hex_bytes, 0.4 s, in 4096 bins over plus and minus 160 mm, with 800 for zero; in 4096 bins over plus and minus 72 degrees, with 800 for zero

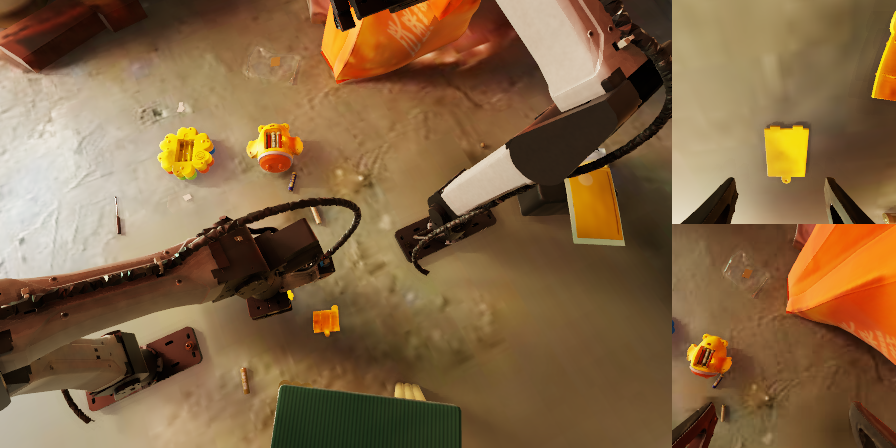R 43 397 467, -19 88 43, 91 -1 42, 93. L -120 659 105, 1 100 2, 27 1 -96, 63. Camera 701, -1 94 33, 100 1 0

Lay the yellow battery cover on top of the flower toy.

8008008008008008000008017FB7FC7FC7FE800523
